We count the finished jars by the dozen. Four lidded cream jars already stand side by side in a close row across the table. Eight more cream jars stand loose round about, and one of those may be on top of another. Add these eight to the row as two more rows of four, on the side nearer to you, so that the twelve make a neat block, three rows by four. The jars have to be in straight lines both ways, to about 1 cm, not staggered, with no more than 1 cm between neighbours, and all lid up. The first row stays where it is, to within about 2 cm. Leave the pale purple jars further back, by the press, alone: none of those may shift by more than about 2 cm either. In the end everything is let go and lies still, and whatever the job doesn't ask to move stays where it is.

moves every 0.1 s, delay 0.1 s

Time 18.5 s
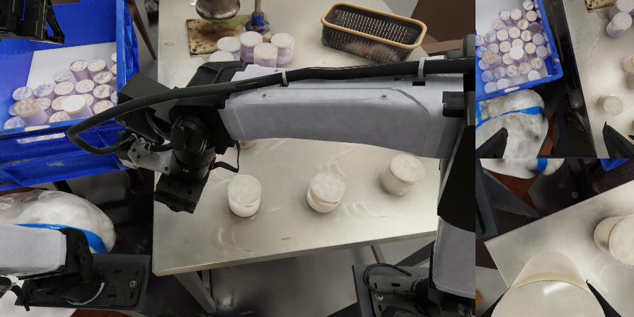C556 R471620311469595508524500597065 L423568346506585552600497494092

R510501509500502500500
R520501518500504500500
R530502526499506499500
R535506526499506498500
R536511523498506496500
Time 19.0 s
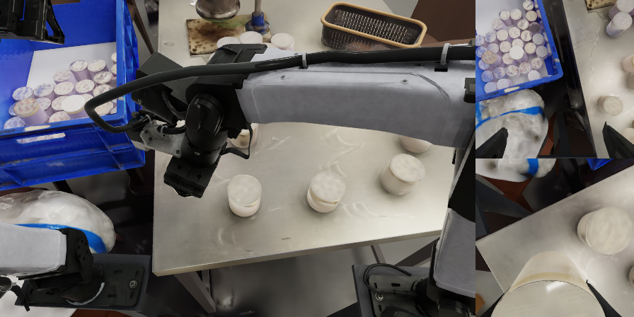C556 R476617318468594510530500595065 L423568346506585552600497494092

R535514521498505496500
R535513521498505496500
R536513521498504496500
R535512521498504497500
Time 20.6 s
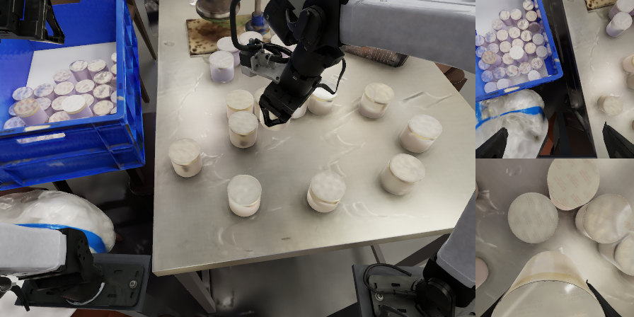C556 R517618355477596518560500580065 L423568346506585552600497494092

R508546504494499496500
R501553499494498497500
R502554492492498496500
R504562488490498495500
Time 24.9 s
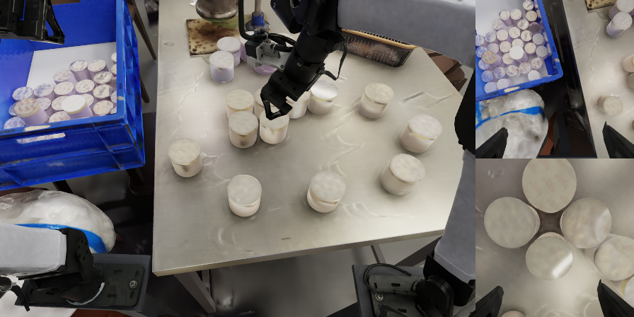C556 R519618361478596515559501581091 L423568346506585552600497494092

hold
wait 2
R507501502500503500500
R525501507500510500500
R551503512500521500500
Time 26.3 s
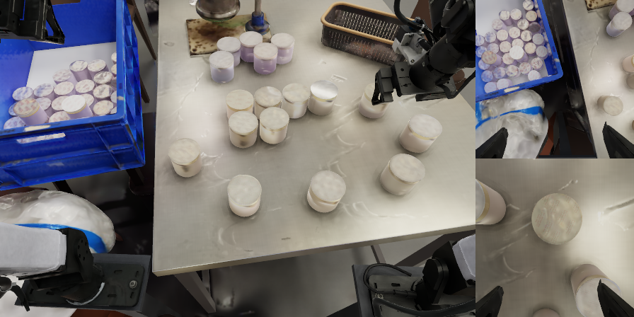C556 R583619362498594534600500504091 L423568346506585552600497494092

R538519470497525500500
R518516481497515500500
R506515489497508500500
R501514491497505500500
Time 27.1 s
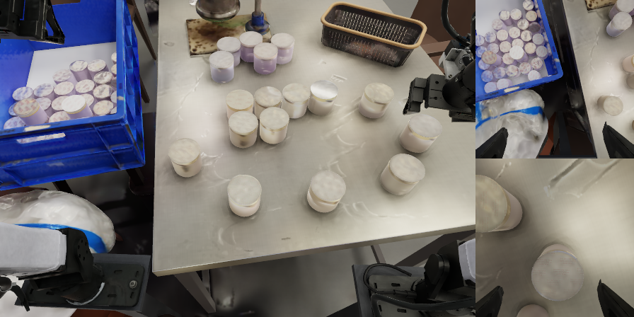C556 R596621355507594534598501478091 L423568346506585552600497494092

R501507496
R501504498
R500502499
hold
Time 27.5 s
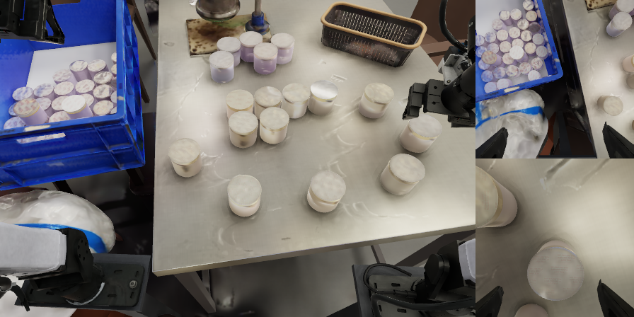C556 R596623354508594532597500477091 L423568346506585552600497494092

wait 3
R501516500498500500500
R502531500
R502531497496500501500
R502535494495500501500
R503534498
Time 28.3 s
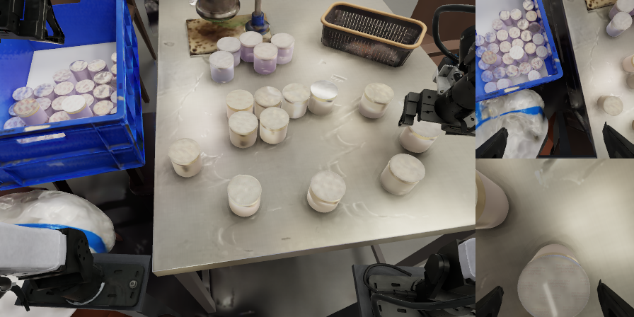C556 R597630354508594532597500476091 L423568346506585552600497494092

R501529498497499501494
R500522495496499501494
R500511499498499501488
R499505500499498500488
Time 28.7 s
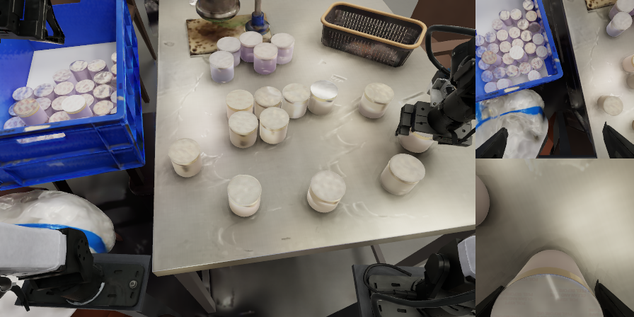C556 R598638354508595531597500475084 L423568346506585552600497494092

R499503500499498500488
R499501500500498500488
R499501500500498500488
R499501500500498500488
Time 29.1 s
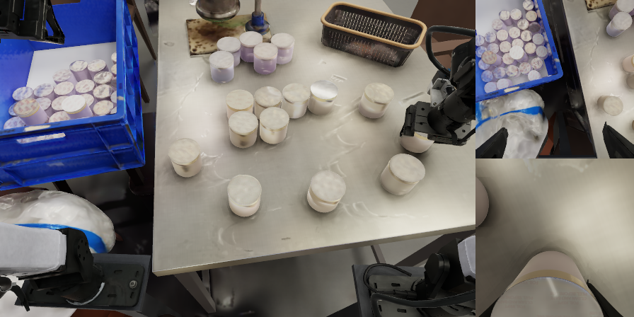C556 R598638354508595531597500475066 L423568346506585552600497494092

R500481506502498500488
R501461511504498499494
R502447513506498499494
R504436519510498498494
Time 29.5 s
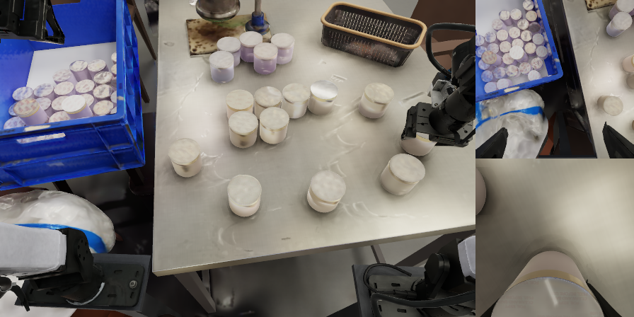C556 R597636351507596527597500475065 L423568346506585552600497494092

R503444517508498498504
R501458512503498499500
R501473510502498500500
R501480511504498499500
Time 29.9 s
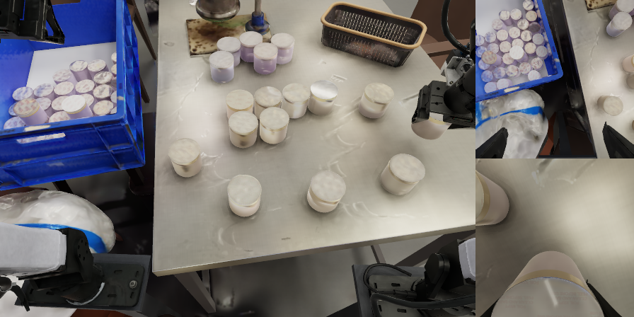C556 R598624353508596527597500475065 L423568346506585552600497494092

R501485511505498499500
R501486510504498499500
R501486510504498499500
R501486510504498499500
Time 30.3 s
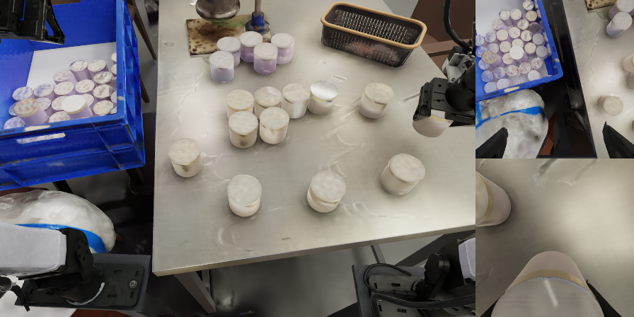C556 R598622353508596528597500475065 L423568346506585552600497494092

R500488509504498499500
R500492505
R499496503
R499496502
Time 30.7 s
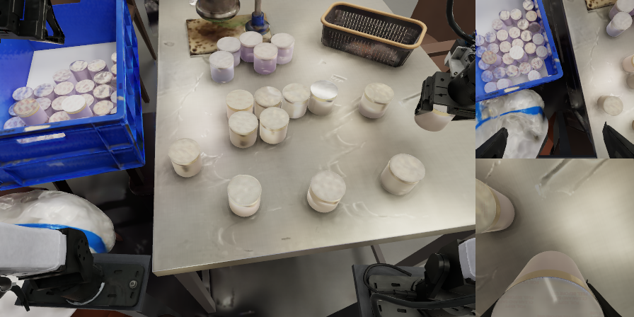C556 R598620355508595530597499476065 L423568346506585552600497494092

R499497502
R499498501
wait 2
R486499502500493500500
R473499504500485500500
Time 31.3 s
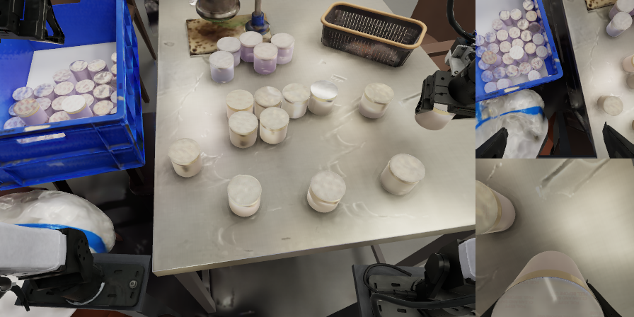C556 R598620355508595531597499476065 L423568346506585552600497494092

R462499505499479500500
R456499505499475501500
R456499505499475501500
R456500505500474501500
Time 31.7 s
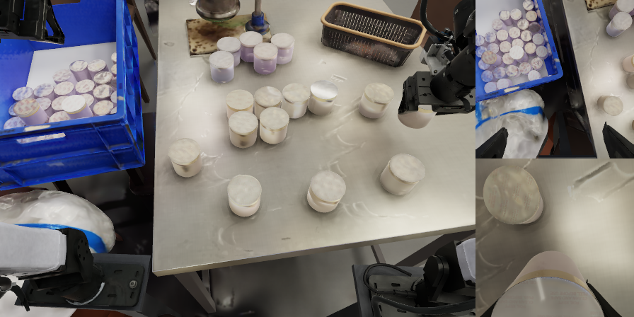C556 R588619357503595531600498496065 L423568346506585552600497494092

R455501504499474501500
R455503504498474501500
R455504505498474501500
R455507505497474501500
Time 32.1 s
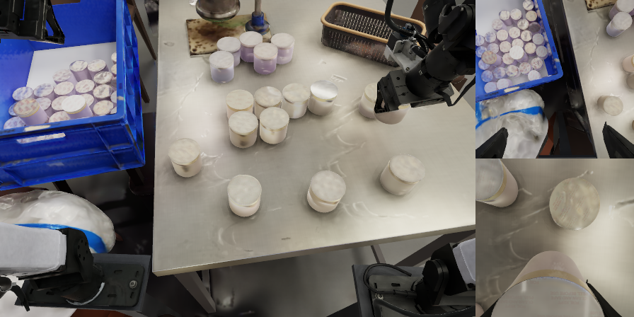C556 R575617359495594532597497523065 L423568346506585552600497494092

R454511503495474501500
R454512502495474501500
R454511502495474501500
R455510502495474501500
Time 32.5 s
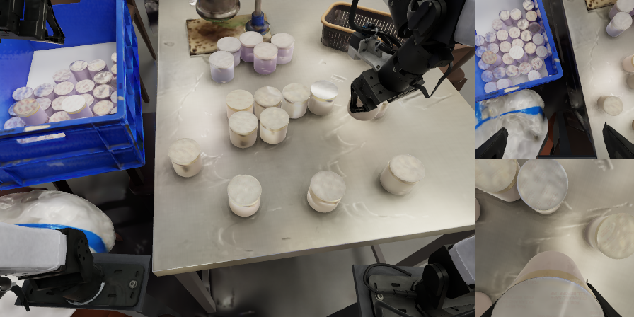C556 R561617360488595529588497547065 L423568346506585552600497494092

R455511502495474501500
R455511502496474501500
R456522499494476501500
R459532496492477501500
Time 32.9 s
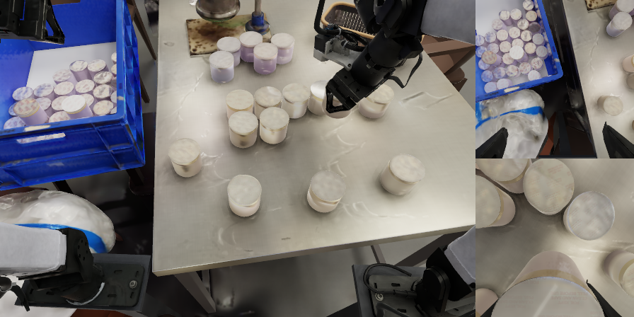C556 R548617362481595524573497569065 L423568346506585552600497494092

R472531494492484500500
R481537495493490500500
R486541496495495501500
R489541494494497501500
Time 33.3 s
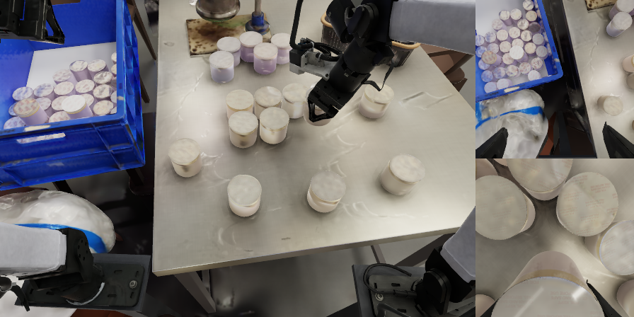C556 R540623363478596519562498579065 L423568346506585552600497494092

R492551485490498500500
R493557485490498499500
R494552484491499499500
R496544481490499499500
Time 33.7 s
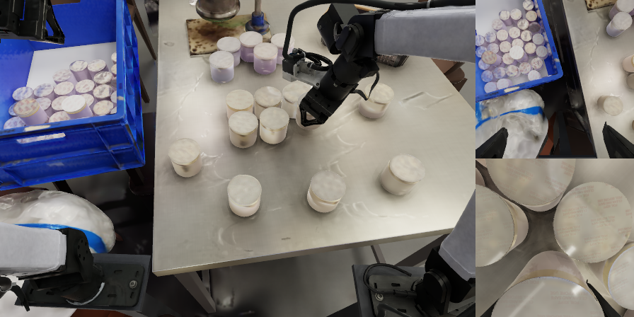C556 R537632365478595520560497580065 L423568346506585552600497494092

R494530487492499500500
R491521495495500501500
R490514497496500501500
R489507499497500502500
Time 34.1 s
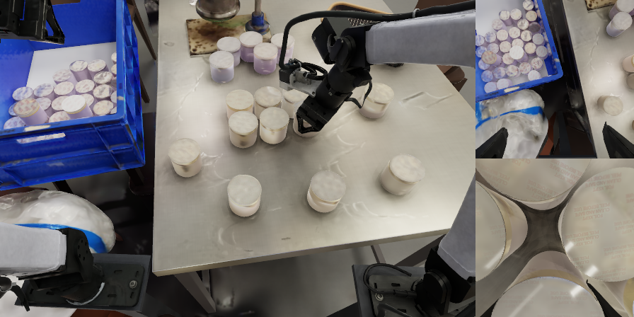C556 R537637365478596518560498580065 L423568346506585552600497494092

R491506499497500502500
R493508497497500501500
R494512494495500501500
R494512493495500501500
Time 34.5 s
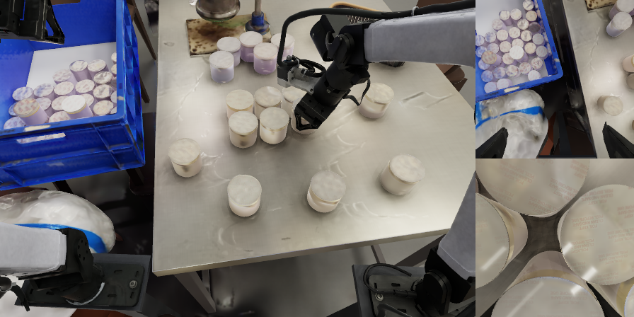C556 R535635366477595520559497580065 L423568346506585552600497494092

R494512494495500501500
R494512494495500501500
R495511494496501501500
R497507495497501501500
R498504497
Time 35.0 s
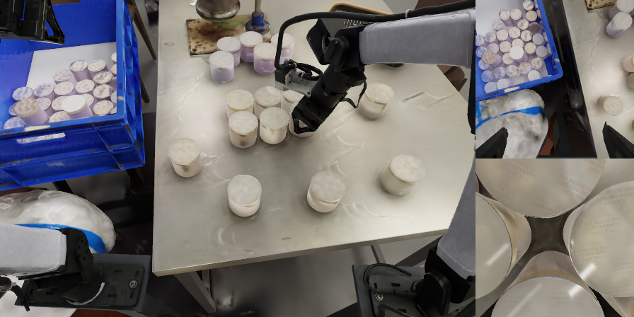C556 R534637365477596518559500580065 L423568346506585552600497494092

R500503497
R500503498499500500527
R500502498499500500527
R501502498500500499515
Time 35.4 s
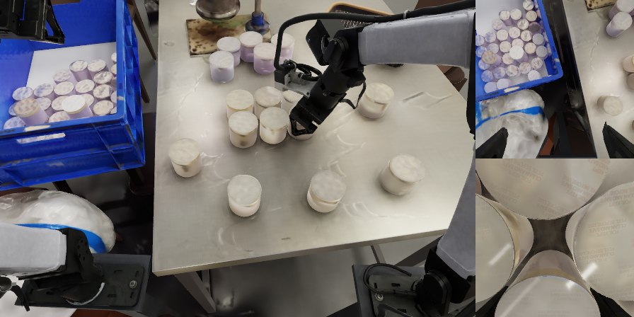C556 R534638365476596517560501580084 L423568346506585552600497494092

R501502499
R501502498
R502502499
R503485501501500500500
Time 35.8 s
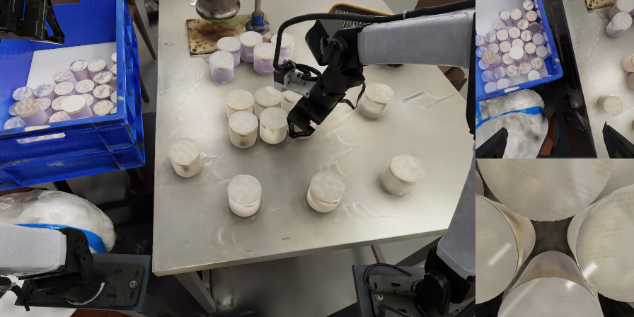C556 R533638365476596517560501580091 L423568346506585552600497494092

R504468503503500500500
R505453504504500501500
R504439509508500502500
R507437512507500502500
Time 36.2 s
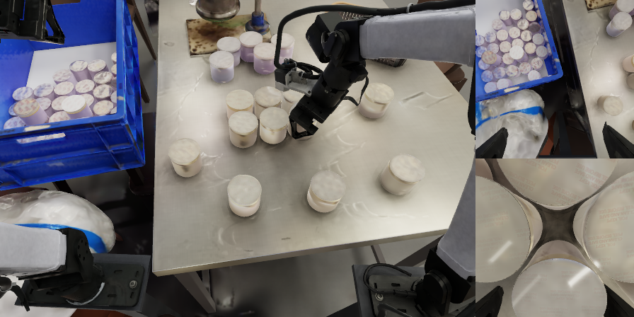C556 R534633362478597512560504580091 L423568346506585552600497494092

R511442514505500501500
R510460514505499501500
R508476512505499501500
R506487506504499501500
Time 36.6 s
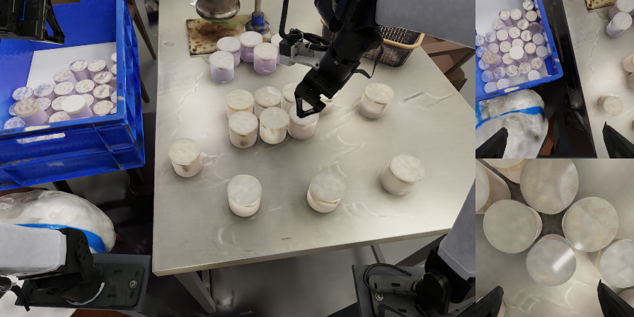C556 R535620364477596514560503580091 L423568346506585552600497494092

R505489505503499501500
R505489505503499501500
R505488505503499501500
R503489504503500501500
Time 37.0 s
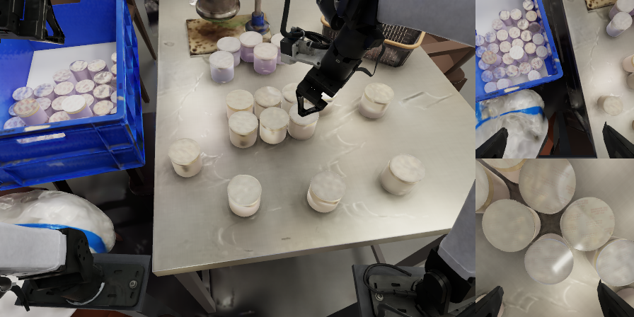C556 R536619365477596514559502580091 L423568346506585552600497494092

R501491503
R500493501
R500493501
R500494501
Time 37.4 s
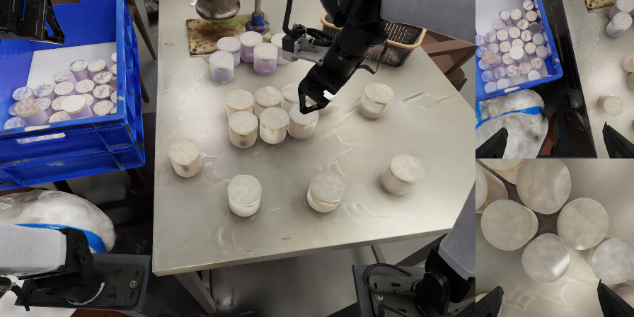C556 R537618366477596515559502581091 L423568346506585552600497494092

R500496501
hold
hold
hold
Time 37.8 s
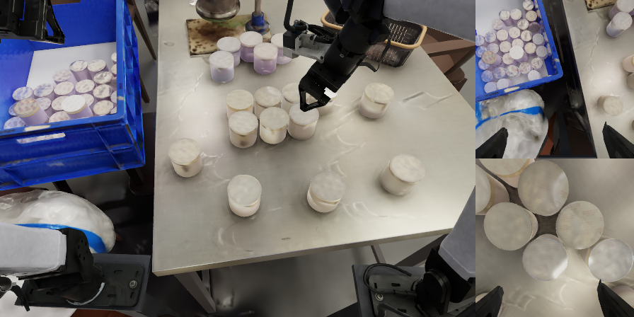C556 R537617366476596516559501580091 L423568346506585552600497494092

R509502504500503500500
R532507515500512500500
R562512527501523501500
R588518532501532501500
R599525524499536501500
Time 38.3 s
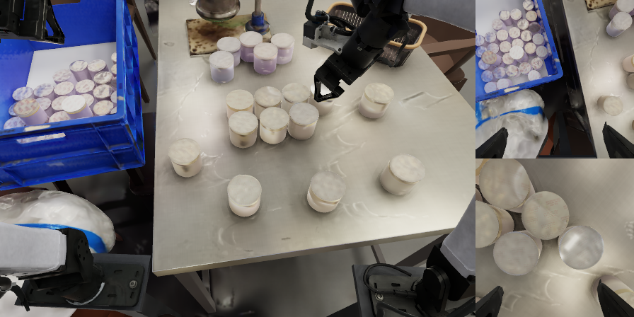C556 R550616374478594524571499571091 L423568346506585552600497494092

R590531511496533502500
R563534499493524502500
R529532494492514501500
R507531492492506501500
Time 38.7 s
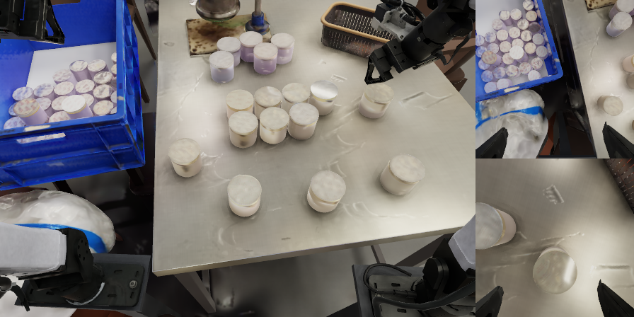C556 R579616382486592536590497543091 L423568346506585552600497494092

R498530492492503501500
R498530491492502500500
R498529492492502500500
R497529492492502500500
